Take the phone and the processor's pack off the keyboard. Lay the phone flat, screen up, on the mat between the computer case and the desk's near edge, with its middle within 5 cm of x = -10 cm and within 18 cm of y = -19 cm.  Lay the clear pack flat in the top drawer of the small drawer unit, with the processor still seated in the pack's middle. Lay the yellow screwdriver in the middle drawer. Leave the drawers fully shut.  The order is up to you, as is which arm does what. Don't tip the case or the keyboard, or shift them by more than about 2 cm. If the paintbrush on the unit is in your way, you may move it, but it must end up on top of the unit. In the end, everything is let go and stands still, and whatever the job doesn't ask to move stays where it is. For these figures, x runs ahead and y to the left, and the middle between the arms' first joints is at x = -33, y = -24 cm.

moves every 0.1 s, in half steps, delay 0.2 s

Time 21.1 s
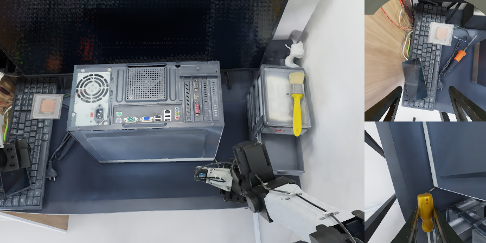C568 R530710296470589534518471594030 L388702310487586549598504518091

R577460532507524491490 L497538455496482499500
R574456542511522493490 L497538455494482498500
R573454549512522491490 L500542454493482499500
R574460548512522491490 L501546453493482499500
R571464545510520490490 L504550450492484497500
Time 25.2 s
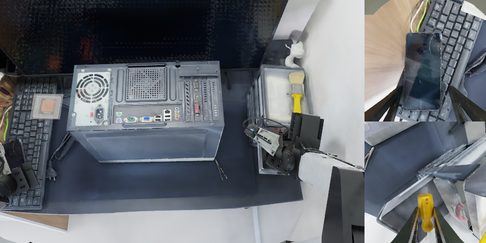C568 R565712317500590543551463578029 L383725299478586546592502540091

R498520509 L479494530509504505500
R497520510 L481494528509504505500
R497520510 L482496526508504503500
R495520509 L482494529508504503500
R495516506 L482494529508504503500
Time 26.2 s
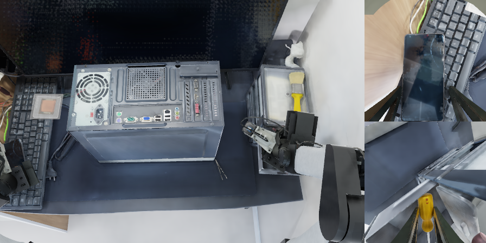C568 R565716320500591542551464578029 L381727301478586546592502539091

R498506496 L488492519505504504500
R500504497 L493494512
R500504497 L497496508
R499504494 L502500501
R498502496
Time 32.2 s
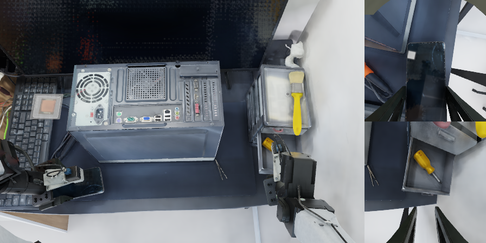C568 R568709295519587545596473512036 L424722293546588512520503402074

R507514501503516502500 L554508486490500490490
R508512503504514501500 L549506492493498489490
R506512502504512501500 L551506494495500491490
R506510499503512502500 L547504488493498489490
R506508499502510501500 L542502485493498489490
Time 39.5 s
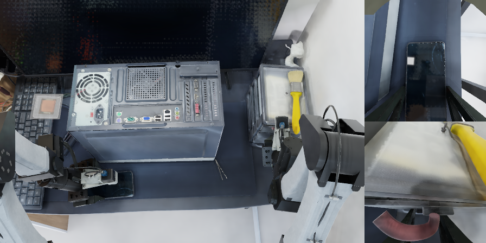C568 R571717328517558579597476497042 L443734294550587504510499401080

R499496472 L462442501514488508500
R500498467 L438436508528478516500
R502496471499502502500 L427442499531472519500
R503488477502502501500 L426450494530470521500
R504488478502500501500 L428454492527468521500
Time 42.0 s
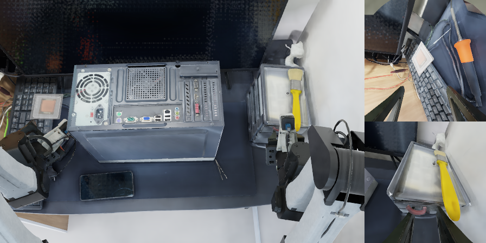C568 R570705327512547587597478498042 L400715331476557579551576460082

R507508498 L498508526504490501500
R507508498 L496504522504490501500
R508508496 L497502518503490500500
R507506498 L498502516502492501500
R505506496 L498502516502492501500
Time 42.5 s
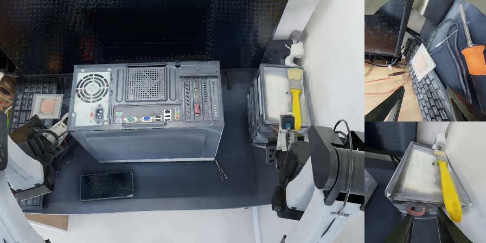C568 R570705328512547587598478498042 L400718336474555579551578463082

R507506498 L497506513502492501500
R507504498 L497504510503492500500
R507504498 L496500505503492500500
R504502498 L495496504503494500500
R504502498 L495494504
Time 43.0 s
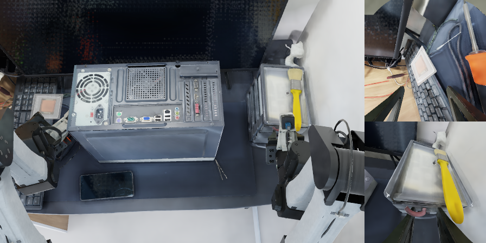C568 R570706328512548587598478498042 L401719338472554579551578464082

L496494502
L496496502
L496496502
L499496502
hold
hold
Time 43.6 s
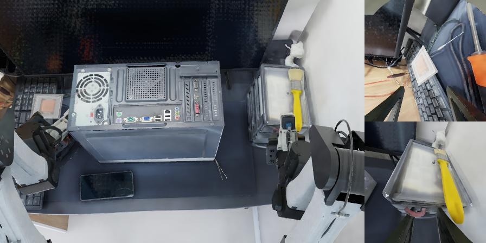C568 R570706328513548587598478498042 L400719338471554579552578466082

hold
hold
R504500498500502500480 L503506510500500500478
R507498498500502500480 L505514519500500500478
R504500498500500500490 L508520526500502500489
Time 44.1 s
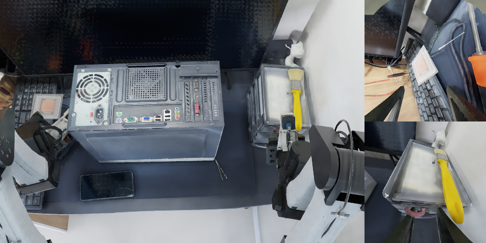C568 R571706328514548587597478497032 L400719339470553579552579466071

R501500498500500500493 L507528523
R499500472487502500493 L505528519
R496498446476504502493 L504526518
R496498424469508501490 L502524514
R494496417469508501490 L500522513
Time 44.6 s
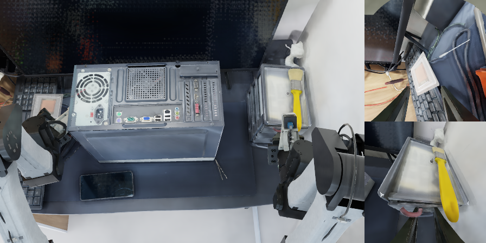C568 R572706325515554583597477498030 L402722345471552581551579467061

R496496424472510504490 L498522509
R495496435478508503490 L498520506
R493500447480508502504 L499518504
R492506461486508505500 L500516500
R493508467489508504490 L500516500
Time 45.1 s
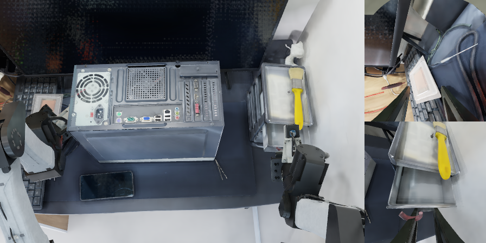C568 R572704310518571568597476499030 L401724348471552580551579468061

R493508469489508504490 L500516497
R493506469488506506504 L500516497
R492506474491506505500 L500516497494500498500
R492504481492506507490 L501516498
R492502484494506505490 L501514498
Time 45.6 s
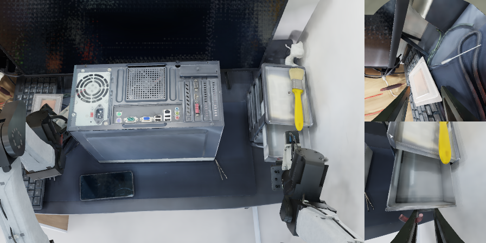C568 R572705304521576561597475498030 L401724349471552580551579467061

R491500485492506507504 L500514497
R492498491495504506500 L500516497
R491496498499504507500 L501516496
R492498504502502507490 L501516496
R491498505502502507490 L501514493
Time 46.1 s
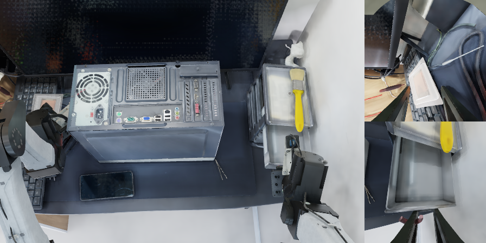C568 R572705300522580556597475498030 L401724350471552580552579467061

R492498507502502507504 L502514494
R492498507502504504500 L501510496
R492498507502502504500 L500506497
R494498505
R495498506
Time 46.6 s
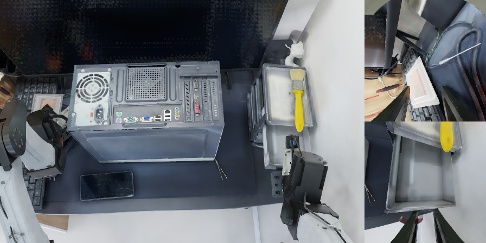C568 R572705300522580556597475498030 L401726349471554579552578466061

R495498506
R496498505
R498498503500500503490
R498498503502500501504
R498498503
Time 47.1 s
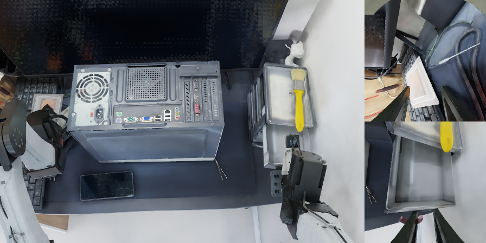C568 R571705300522580556597476496030 L401726349471554579552578466061

hold
hold
R499500502500498500490
R499500502500498500514 L499496502500500500460
R499500502500498500513 L497490500500500500460
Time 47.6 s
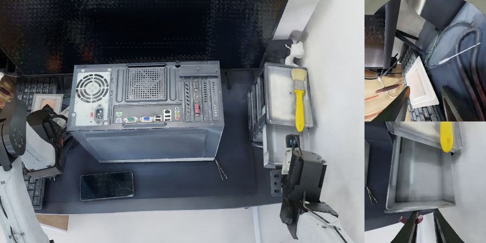C568 R571705300521580556597477496030 L401726349471554579552578466061

R497482488492500507508 L495478504503500502460
R495466474485502513500 L496474499502502504472
R497434485491504515500 L498472496502502504475
R499414504499504514500 L496474492502504504477
R500416510500502513500 L496476489500504503479
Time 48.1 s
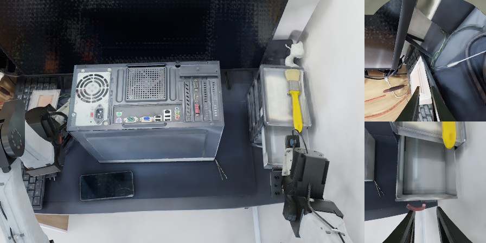C568 R569701297515586549599484498042 L400721352469549581550581470021

R500420510499502512500 L494470485499504504480
R499422507497502510500 L493464482502504504482
R501420508498502509500 L493460482502504504483
R503404515498500509500 L493452477504504505485
R502390520498500509500 L490438477505506506486
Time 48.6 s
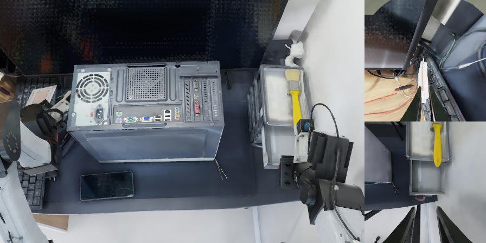C568 R567683299507588547600493498042 L398715352468546583547584472015

R504396524501498506500 L493450479504506505487
R504412524 L497464488504506505488
R505428516498496503500 L501470496504506505488
R506430515 L501472496504504505490
R507428518 L501472496505504504490
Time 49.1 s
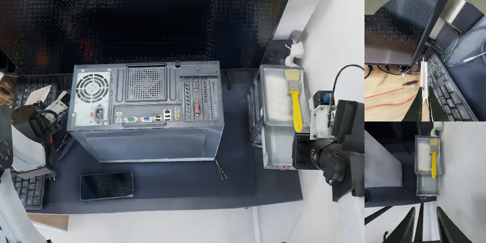C568 R567662304502588548600498499042 L397711350468545583546584472013

R508434516498496499500 L500472497505504504490
R508458509 L500476500
R506468505496496499500 L497484500
R506472502494496498500 L498492499
R506472505495496496500
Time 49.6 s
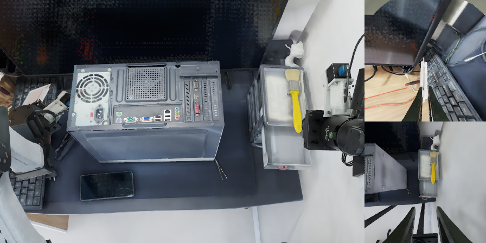C568 R566647309500588548600501500042 L397708350469544584544585472013

R509476502495496496500
R508484499495496496500
R508488499495496496500
R507492498495494496500
R507492498495494496500
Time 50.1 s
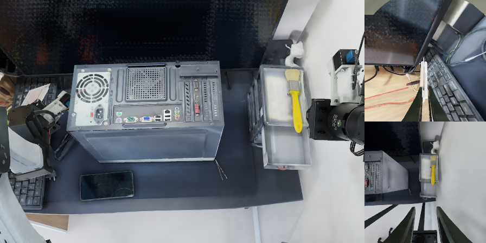C568 R566640311499588548600501500042 L397708349469543585544585472013

R507492498495496496500
R508494496495496496500
R506500495495496496500
R508506493494496495500
R509508492492496497500
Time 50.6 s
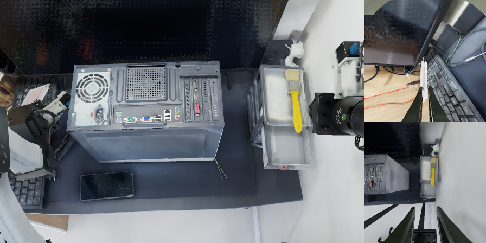C568 R566637312498587549600502501042 L397708349469543585544586472013

R509508492494496495500
R508508493495496496500
R509508492495498496500
R508508493495498496500
R506508495
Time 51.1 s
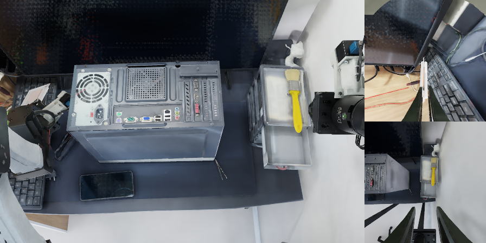C568 R566637312498588548600501502042 L397708349469543585544586472013

R505506496
R502504497
R502504497
R501504498
R501504498
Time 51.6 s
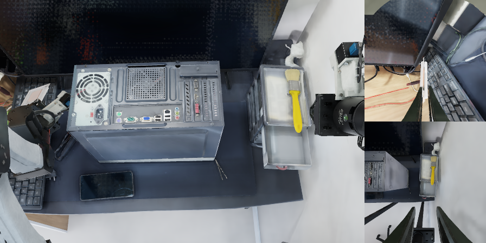C568 R567637311498588547600500504042 L397708349469543585544586472013

R501504498
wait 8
L494460478498502496490
L489418456498506493490
L486380446501510493490
L488366453505516494490
L508378448504522495490
L522386446502526497490
L545392446502532501490
